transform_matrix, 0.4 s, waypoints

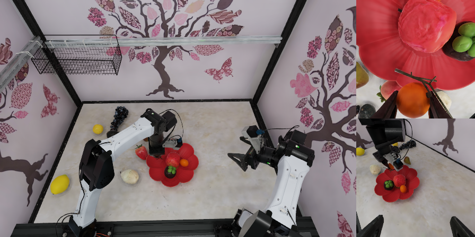R 236 -286 274, 58 68 -44, 75 -66 -2, 92. L 313 34 107, 2 6 -100, -100 -9 -3, 38. Camera -126 -54 888, 64 -1 -77, -2 -100 0
right matrix: 0.300 0.754 0.584 0.236 0.322 -0.656 0.682 -0.286 0.898 -0.016 -0.440 0.274; gripper: 0.092
left matrix: 0.095 -0.995 0.021 0.313 -0.994 -0.094 0.057 0.034 -0.054 -0.027 -0.998 0.107; gripper: 0.038

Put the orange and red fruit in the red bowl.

right matrix: 0.301 0.754 0.584 0.236 0.323 -0.656 0.682 -0.286 0.897 -0.017 -0.441 0.274; gripper: 0.093
left matrix: -0.052 -0.999 -0.006 0.310 -0.999 0.052 0.011 0.016 -0.011 0.006 -1.000 0.048; gripper: 0.034
